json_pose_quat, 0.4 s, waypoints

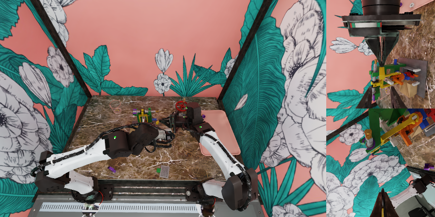R 294 -59 295, 27 92 -29, -55 -10 -83, 4. L 236 -23 331, 81 -32 -50, -55 -10 -83, 29. Camera -122 -60 910, 63 -1 -78, 1 -100 2
{"right": {"position": [0.294, -0.059, 0.295], "rotation": [0.590, -0.740, 0.315, 0.072], "gripper": 0.004}, "left": {"position": [0.236, -0.023, 0.331], "rotation": [0.216, -0.587, 0.636, -0.452], "gripper": 0.029}}

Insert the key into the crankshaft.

{"right": {"gripper": 0.000}, "left": {"position": [0.247, -0.030, 0.321], "rotation": [0.215, -0.587, 0.636, -0.453], "gripper": 0.028}}
